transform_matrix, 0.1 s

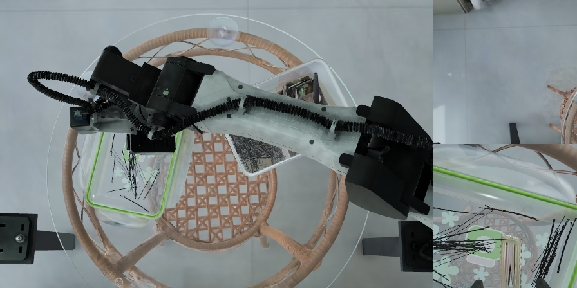R 172 125 54, -2 34 -94, 100 9 1, 38. L 274 444 314, 46 -1 -89, 0 -100 1, 94. Camera -8 -6 854, 20 1 -98, 2 -100 -1
right matrix: -0.086 0.996 -0.022 0.172 0.935 0.088 0.343 0.125 0.344 0.009 -0.939 0.054; gripper: 0.038
left matrix: 0.885 -0.001 0.465 0.274 0.002 -1.000 -0.007 0.444 0.465 0.007 -0.885 0.314; gripper: 0.094

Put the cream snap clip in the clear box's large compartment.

right matrix: -0.066 0.998 -0.021 0.172 0.938 0.069 0.339 0.126 0.340 0.003 -0.941 0.037; gripper: 0.037
left matrix: 0.885 -0.002 0.465 0.274 0.002 -1.000 -0.007 0.444 0.465 0.008 -0.885 0.314
